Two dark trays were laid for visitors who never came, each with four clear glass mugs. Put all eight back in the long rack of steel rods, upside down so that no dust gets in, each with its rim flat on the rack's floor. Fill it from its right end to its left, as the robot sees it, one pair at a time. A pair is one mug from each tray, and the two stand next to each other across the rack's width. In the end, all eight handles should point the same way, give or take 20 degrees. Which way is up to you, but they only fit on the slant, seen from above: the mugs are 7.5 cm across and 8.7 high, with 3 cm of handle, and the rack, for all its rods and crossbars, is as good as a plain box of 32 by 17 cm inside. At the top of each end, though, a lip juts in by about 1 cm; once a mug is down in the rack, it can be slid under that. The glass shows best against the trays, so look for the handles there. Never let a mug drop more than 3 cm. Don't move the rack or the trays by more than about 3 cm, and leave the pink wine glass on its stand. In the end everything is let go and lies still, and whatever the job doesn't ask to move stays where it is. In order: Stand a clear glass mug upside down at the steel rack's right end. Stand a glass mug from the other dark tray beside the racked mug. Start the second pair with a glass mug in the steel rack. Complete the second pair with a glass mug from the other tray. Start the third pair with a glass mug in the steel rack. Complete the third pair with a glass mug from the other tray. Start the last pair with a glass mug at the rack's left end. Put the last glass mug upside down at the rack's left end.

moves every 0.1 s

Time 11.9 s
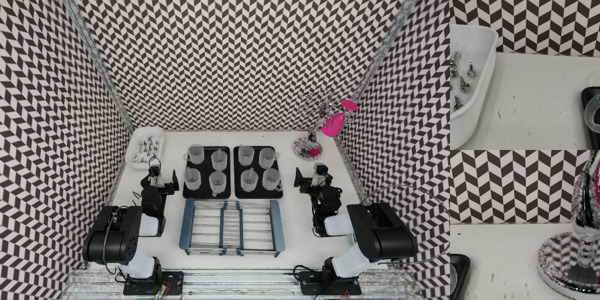C551 R585681377495507600600501505092 L432685372495513599600496506091

R496496498501497497500 L498502499496498500500
R492492497502494495500 L496503497492497500500
R488480492506489490500 L505491495490494500500
R484467488511485486500 L514477495490492499500
R485466487512486485500 L525479495490492499500
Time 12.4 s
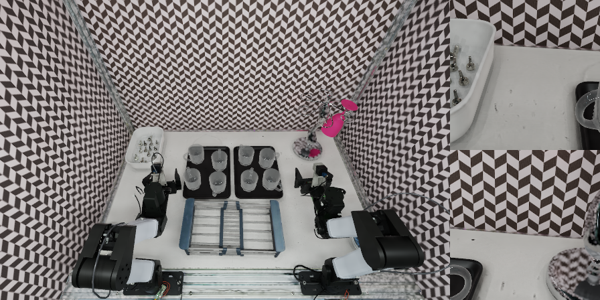C551 R582675374487502599599493513092 L436679371493519598600496508091

R486473489511487486500 L524493493487492499500
R487482490508489487500 L522511491483491499500
R489484490508490488500 L522512490483491500500
R490481490509490488500 L524502491487492499500
R491481490510490489500 L525495492489493498500
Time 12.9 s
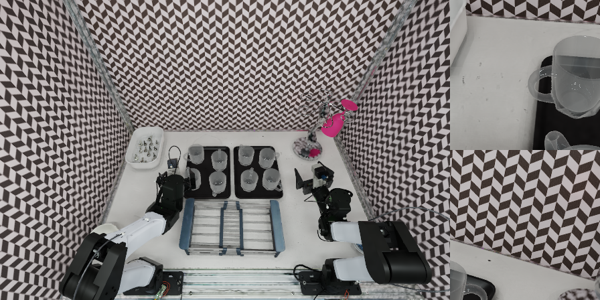C551 R578669371474495596594477524092 L451679369491535593599498511091

R490482490510490489500 L525494492490493498500
R489483489510490489500 L527495491490493498500
R489481488511491489500 L528498491489494498500
R490480488511491489500 L528502491487494499500
R491480488511491489500 L527503491487494499500
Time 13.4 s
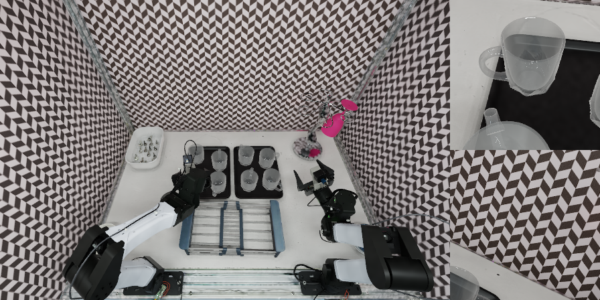C551 R575665368463491593588465532092 L466676367491546588599495512091

R491481489511491489500 L528502490487494499500
R491483489511491489500 L528502489487495499500
R490484489511491489500 L527501489487495500500
R491483489511491489500 L527501489487495500500
R491482488512491489500 L527502488487495501500
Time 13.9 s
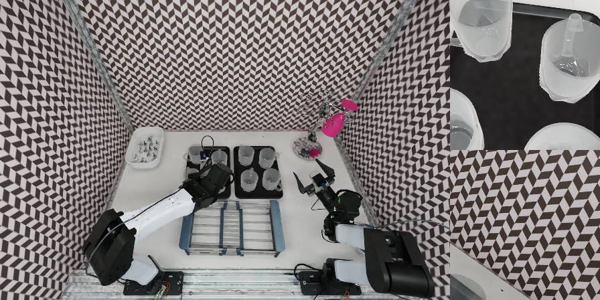C551 R572661365453488587580452537092 L482675365493559580599494514091

R491482488512490488500 L529502487486495501500
R490482488513490487500 L531501486485495501500
R489481488513489487500 L533501485484495501500
R491481490512491489500 L523503486487496502500
R492481491513491489500 L522504484486496502500
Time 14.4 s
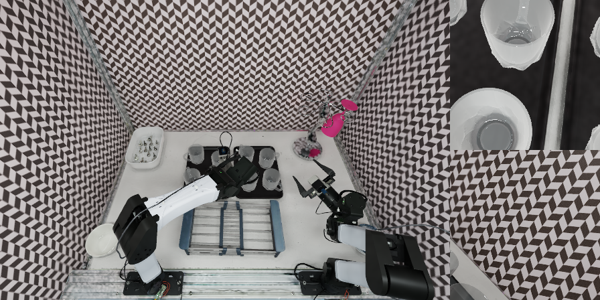C551 R569659361441487580569440541092 L498673362492570571598494517091

R491481490513491488500 L524505483484496503500
R491481489514490487500 L534501484483497502500
R490482488515489486500 L535502483484497502500
R491484489514489486500 L527504481484497503500
R491486489513490487500 L519505482486497504500
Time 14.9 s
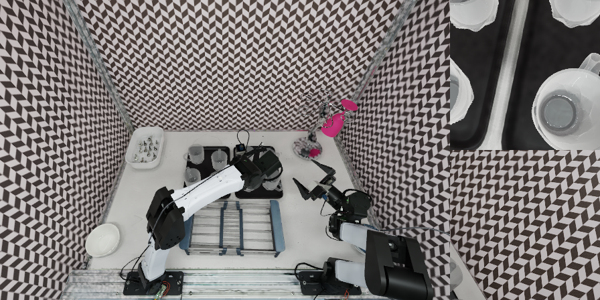C551 R565655357430487570554426540092 L515672360493580560598494520091

R493488492511492489500 L510506484488497505500
R494490493510493490500 L506506487490498505500
R495491494510494491500 L505505490492498504500
R496492495509495492500 L505504492494499503500
R497493496508496493500 L505504493495499503500
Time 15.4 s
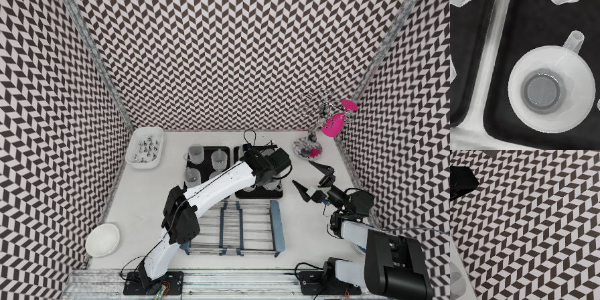C551 R563655354423488563543418538092 L520672359493584553597495522091

R499494497507497494500 L504504493496499503500
R499494498507497495500 L505503494497499503500
R500494499506497495500 L503504494497500503500
R499496500507497494500 L502504495497500503500
R499497500508496493500 L502504496498500503500
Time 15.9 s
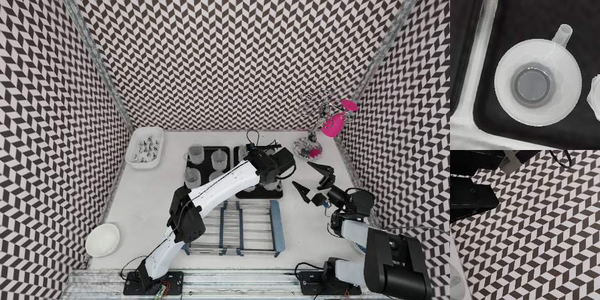C551 R562654353420489559537414535092 L523672359493585552597494522091

R499498500506497494500 L501504497498500503500
R500497501505498496500 L499504496498500503500
R501495501504500497500 L498504495498500503500
R502495502503500498500 L498504495498500503500
R502495503 L497504496498499503500
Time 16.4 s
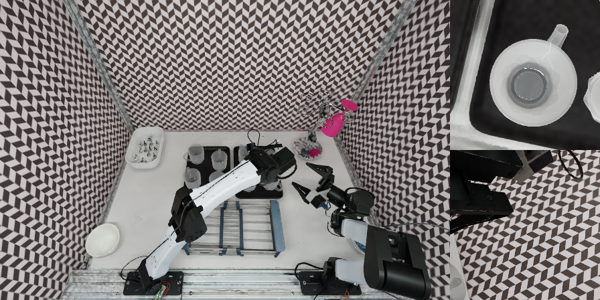C551 R561655352418490556532411532092 L524672359493585552597494522091

R502495503 L498504496498499503500
R502496502 L498503496
R501499501 L498503497
L498501498
hold
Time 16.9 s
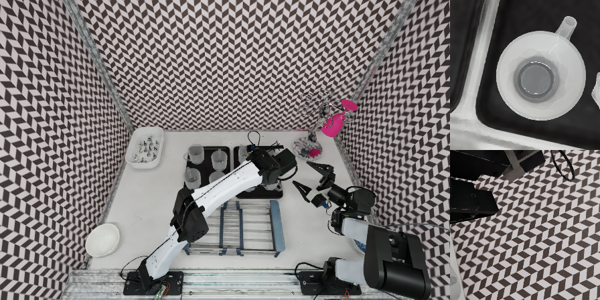C551 R562654353418490556532411531092 L523673358491586550597497523091

hold
hold
hold
hold
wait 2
L504505504502501499500
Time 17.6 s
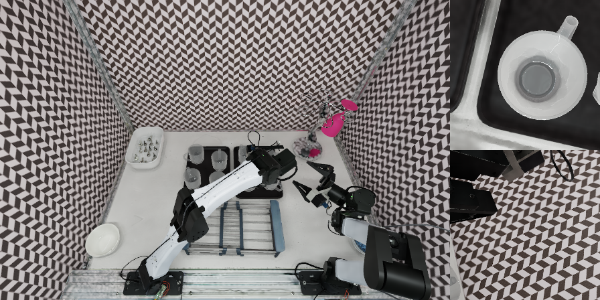C551 R562654353418490556532410531092 L523673358491586550597497523091

L508509507503501497500
L510523511503501497500
L510533514503501497500
L508537515503501498500
L508537516503501498500
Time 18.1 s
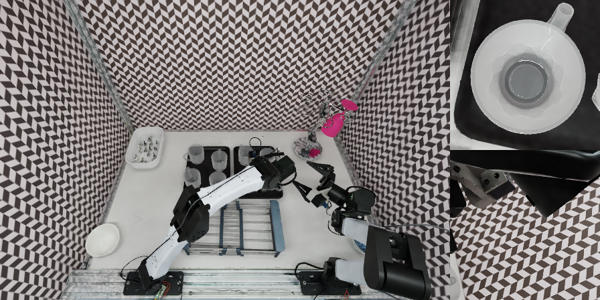C551 R562654353418490556532410531092 L526684359492586551597496522091

L505533516502501498500
L501532516
L498529517501501500500
L496525518
L496521520
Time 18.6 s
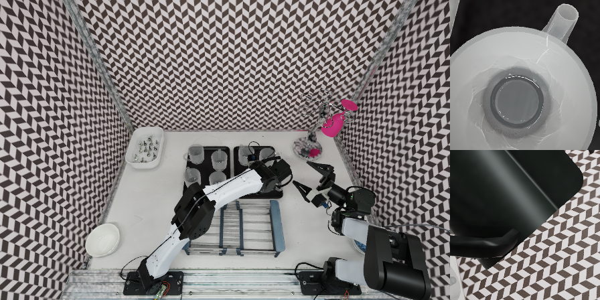C551 R562654353418490556532410531092 L526694364493585552597495522091

L495518519500501501500
L495515517
L496513513
L498508512
L498505511
